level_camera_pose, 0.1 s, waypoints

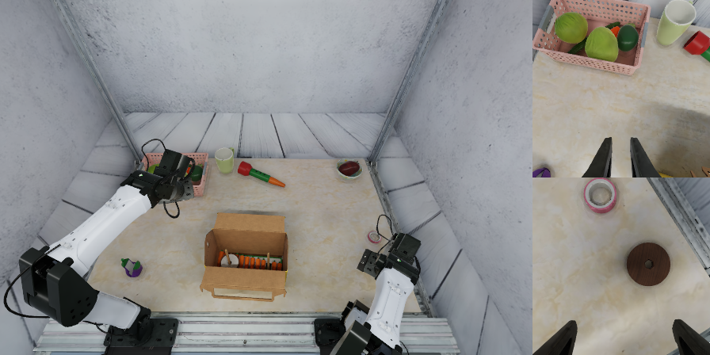R 365 791 309, 23 90 38, 84 1 -54, 85. L -276 637 506, -14 78 61, 97 0 23, 18. Camera 875, 0 75 66, 100 -1 0
R591698327523590538584501446085 L431659376486578561597500523018

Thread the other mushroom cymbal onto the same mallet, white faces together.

R595698328528587540583499444085
